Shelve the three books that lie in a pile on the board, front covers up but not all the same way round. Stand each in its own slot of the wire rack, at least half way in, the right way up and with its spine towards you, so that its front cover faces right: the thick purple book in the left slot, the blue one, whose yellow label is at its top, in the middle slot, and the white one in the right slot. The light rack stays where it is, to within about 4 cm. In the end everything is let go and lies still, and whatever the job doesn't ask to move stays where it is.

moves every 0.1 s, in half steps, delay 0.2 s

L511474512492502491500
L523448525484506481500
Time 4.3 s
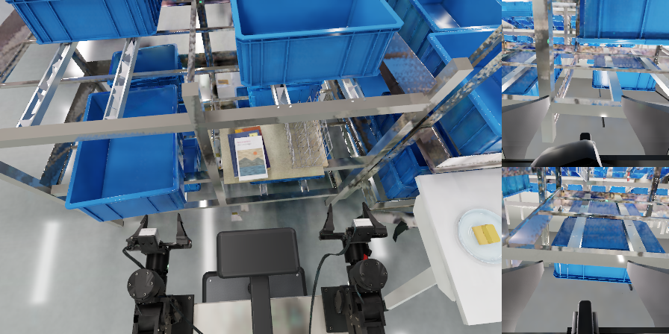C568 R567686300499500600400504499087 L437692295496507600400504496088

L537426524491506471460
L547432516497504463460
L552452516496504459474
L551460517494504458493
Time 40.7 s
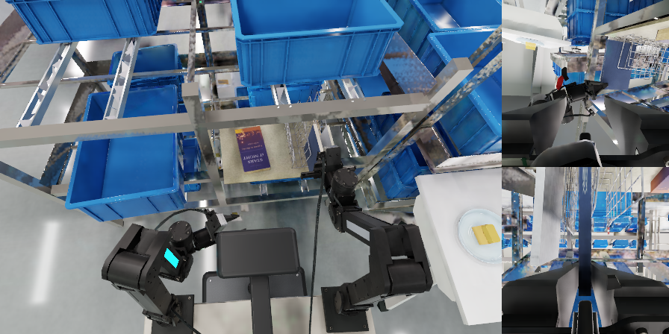C568 R558708349489533594401501488011 L494716294590517541457515589047

R504504514
R505506510500500506490
R508510509499500507491
R509510511499502510490
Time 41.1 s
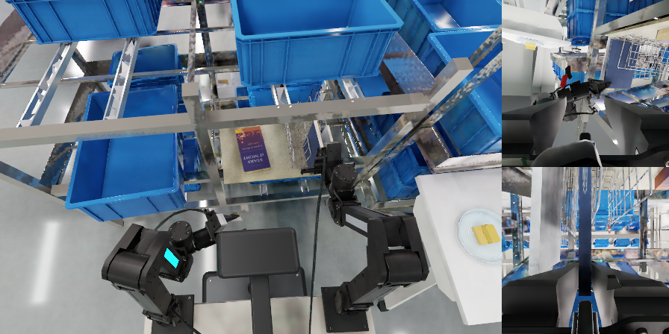C568 R559709353489533594401498489011 L494716294590517541457515589047

R509506511501502508490
R508506509501500508491
R508506509501500508491
R505504507499500507514
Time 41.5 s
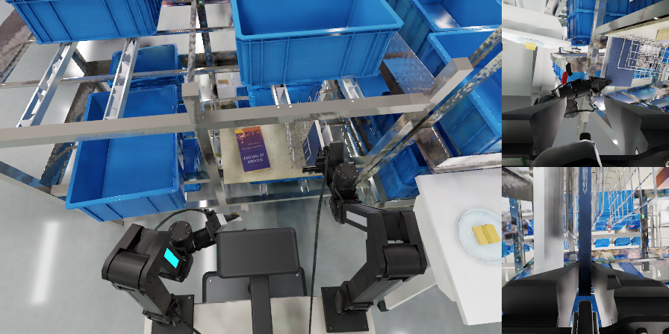C568 R561711354488533593401493489011 L494716294590517541457515589047

R503504503499500504513
R502506501499500502510
R501514496
R501516496494502500500
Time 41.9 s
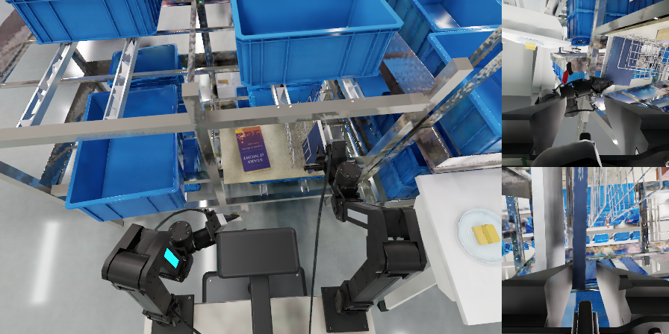C568 R561710356486531594401491489022 L494716294590517541457515589047

R501516496494502500500
R501516496494500500500
R501512496
R501508496
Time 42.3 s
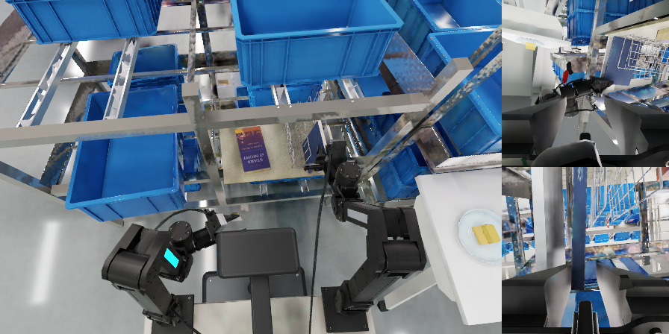C568 R561710356486531594401490489023 L494716294590517541457515589047

R501504498
hold
hold
hold
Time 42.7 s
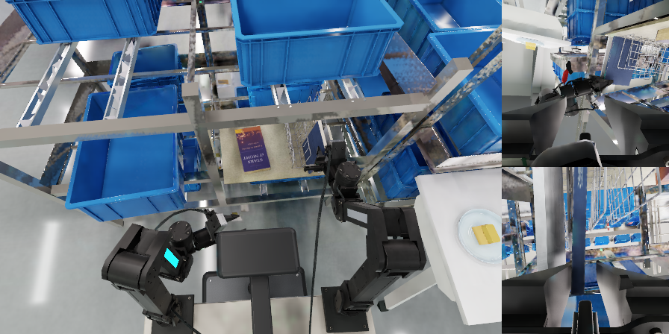C568 R561712356486532594401490489023 L494716294590517541457515589047

hold
R502496470
R504492440
R501486453
R483490462501500498500
R464500453497498497500
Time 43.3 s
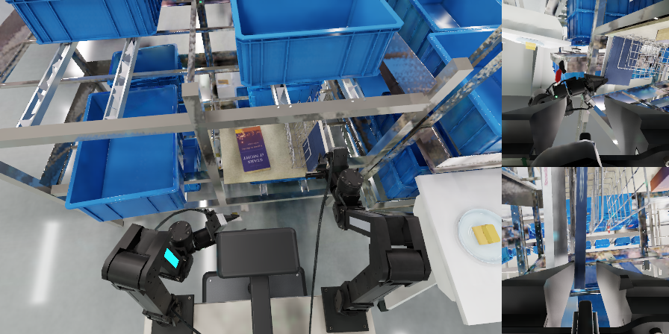C568 R562712350487534593401490489023 L494716294590517541457515589047

R443510462494498498518
R438518481493500496518
R437522488493500496510
R439526497491500495500
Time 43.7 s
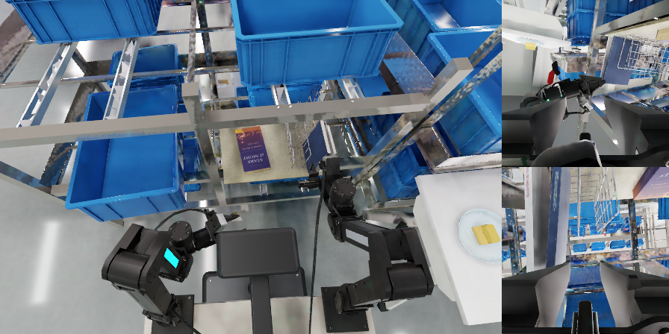C568 R554713341485536592401491487035 L494716294590517541457515589047

R437524509491500495500
R434522512493500496500
R459514507
R462514517494502498500
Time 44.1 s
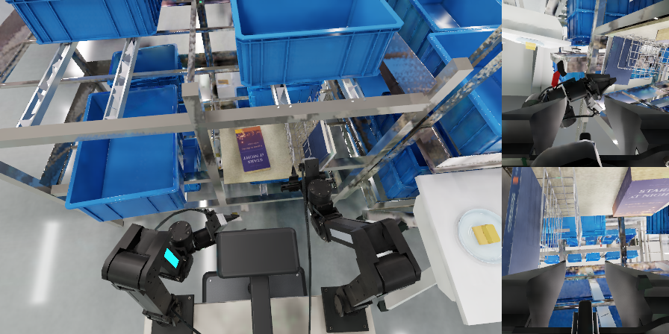C568 R540718341484542589401494485041 L494716294590517541457515589047

R453518530493502496500
R439524532491498495500
R463518518493500496500
R468516525494502498500
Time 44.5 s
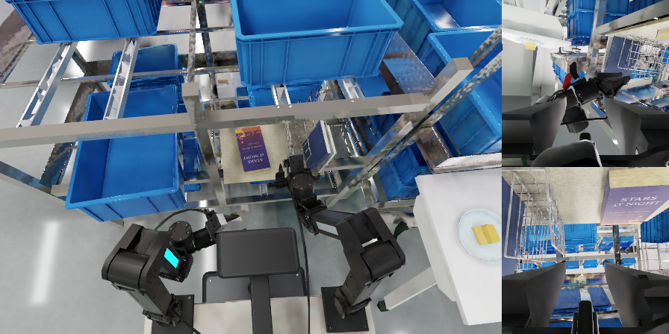C568 R530722345483547587401495484041 L494716294590517541457515589047

R460518540493502496500
R448524548491498495500
R467518529494500495500
R474518533495500496500
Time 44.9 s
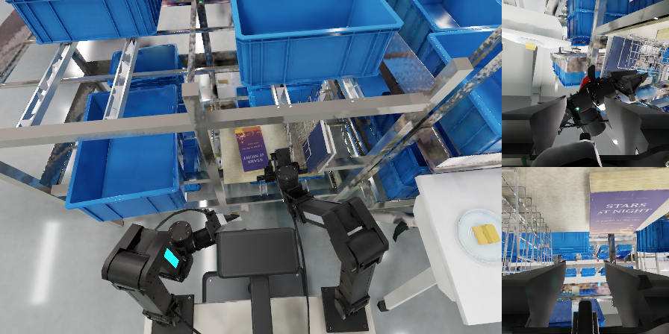C568 R522725351483551584402496483041 L494716294590517541457515589047

R467520548493500496500
R459522557493500496500
R473518535494500498500
R477518536493498496500
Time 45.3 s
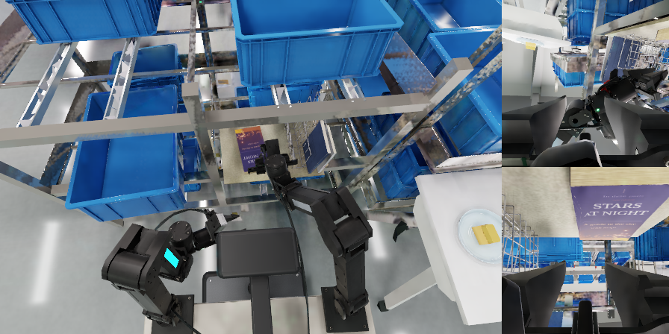C568 R515729360484555582402498482041 L494716294590517541457515589047

R473518553493498496500
R469520563493498496500
R482518540494500495500
R485520539494498495500
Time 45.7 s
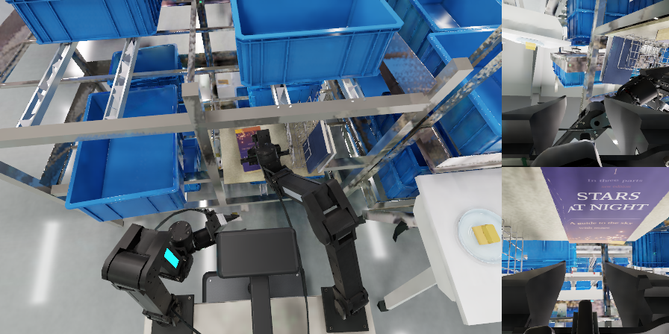C568 R509732369483558580402498481041 L494716294590517541457515589047

R479520555494498495500
R475522566493498496500
R486518541493498496500
R488518535494498498500
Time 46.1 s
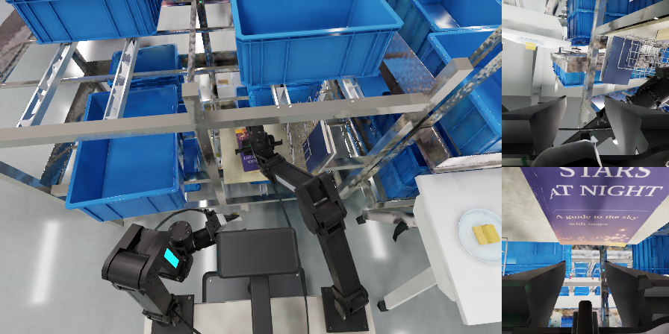C568 R504735380484561578402499480041 L494716294590517541457515589047

R486516541495498496500
R487516539495498496500
R492516530495500496500
R495514525
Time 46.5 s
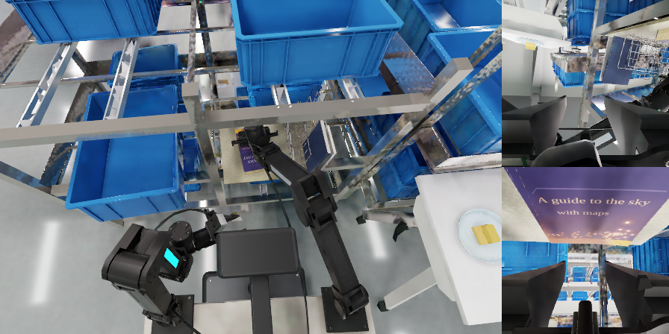C568 R501737387483563576402500479041 L494716294590517541457515589047

R497512516497500497500
R497510513
R497510513
R495510515497498497500
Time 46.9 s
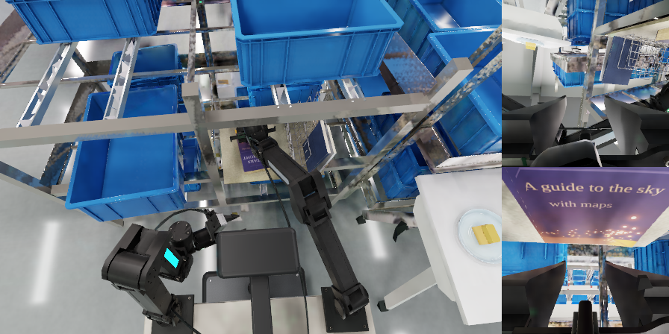C568 R500739392484564575402500479041 L494716294590517541457515589047

R498510514
R500510513
R498510511
R498508506
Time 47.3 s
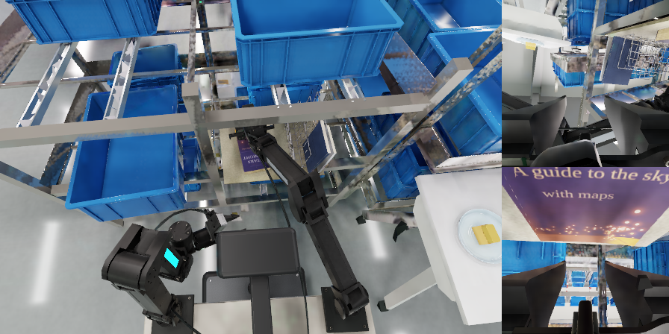C568 R499740395484565574402501478041 L494716294590517541456515589047

R499506502
R500504500
R500504500
R500506500
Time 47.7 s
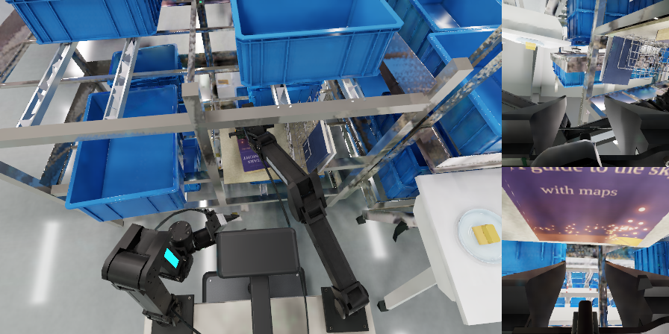C568 R499740396484566574402501478041 L494716294590517541456515589047

R500506500
R500504500
hold
hold
hold
